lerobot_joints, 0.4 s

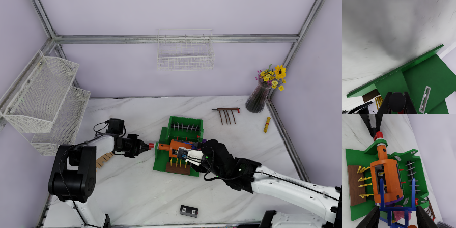R joints 52 71 47 -11 18 -40, 269 -42 185, 71 41 -57, 70 -30 65, 48. L joints -4 102 55 -18 40 -84, 362 167 57, 27 -67 -69, 87 -15 48, 16. Camera -116 60 878, 64 -2 -77, -2 -100 0
{"right_j1.pos": 51.9, "right_j2.pos": 70.7, "right_j3.pos": 46.6, "right_j4.pos": -11.5, "right_j5.pos": 18.0, "right_j6.pos": -39.8, "right_grip.pos": 50, "left_j1.pos": -4.1, "left_j2.pos": 102.0, "left_j3.pos": 55.0, "left_j4.pos": -18.0, "left_j5.pos": 39.7, "left_j6.pos": -83.9, "left_grip.pos": 17}

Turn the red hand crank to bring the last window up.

{"right_j1.pos": 52.2, "right_j2.pos": 71.5, "right_j3.pos": 47.5, "right_j4.pos": -7.0, "right_j5.pos": 19.1, "right_j6.pos": -38.4, "right_grip.pos": 6, "left_j1.pos": -3.8, "left_j2.pos": 98.0, "left_j3.pos": 53.3, "left_j4.pos": -22.6, "left_j5.pos": 39.6, "left_j6.pos": -83.5, "left_grip.pos": 0}
